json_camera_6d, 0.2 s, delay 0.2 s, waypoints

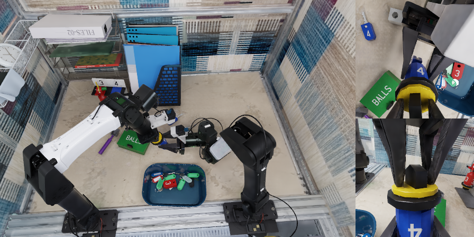R -65 91 845, -100 4 -3, -5 -89 45, 40. L -88 66 794, 31 42 85, 39 76 -52, 31. Camera 889, 0 -56 -83
{"right": {"position": [-0.065, 0.091, 0.845], "rotation": [0.007, -0.456, -0.890, -0.048, -0.889, 0.455], "gripper": 0.040}, "left": {"position": [-0.088, 0.066, 0.794], "rotation": [0.865, -0.497, -0.072, 0.393, 0.759, -0.520], "gripper": 0.031}}

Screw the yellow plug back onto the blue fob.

{"right": {"position": [-0.065, 0.093, 0.847], "rotation": [0.002, -0.458, -0.889, -0.059, -0.887, 0.457], "gripper": 0.000}, "left": {"position": [-0.090, 0.063, 0.786], "rotation": [0.855, -0.514, -0.069, 0.408, 0.748, -0.524], "gripper": 0.032}}
